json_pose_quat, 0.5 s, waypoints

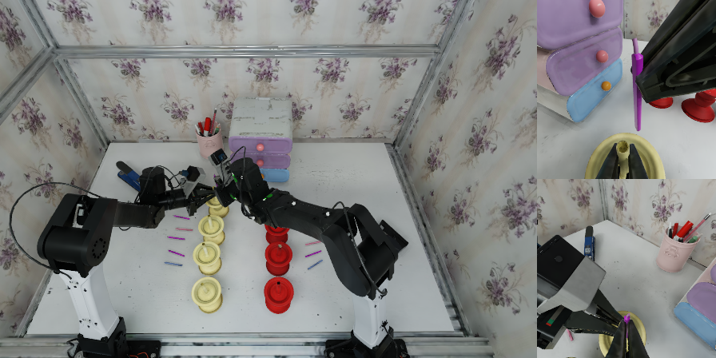R 417 82 178, 65 64 -41, 70 -71 0, 3. L 427 105 105, 40 -88 -25, -91 -42 1, 10. Camera -139 -54 861, 63 -1 -77, -1 -100 1
{"right": {"position": [0.417, 0.082, 0.178], "rotation": [0.206, -0.775, -0.321, -0.504], "gripper": 0.003}, "left": {"position": [0.427, 0.105, 0.105], "rotation": [0.333, 0.667, -0.425, 0.514], "gripper": 0.010}}

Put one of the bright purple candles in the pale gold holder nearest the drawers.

{"right": {"position": [0.418, 0.093, 0.180], "rotation": [0.205, -0.774, -0.317, -0.508], "gripper": 0.000}, "left": {"gripper": 0.005}}
